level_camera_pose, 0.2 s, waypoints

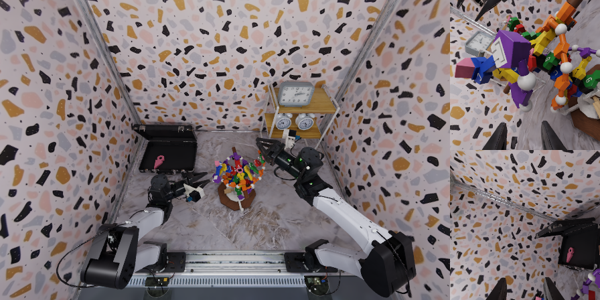R 141 522 468, -73 -6 68, 20 93 30, 32. L -67 675 404, 89 1 45, 23 85 -47, 34. Camera 879, 2 77 64, 100 -2 0
R535630367427494568520593530032 L483669351589501545523585453034

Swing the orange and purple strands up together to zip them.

R538630368428490569520592534033
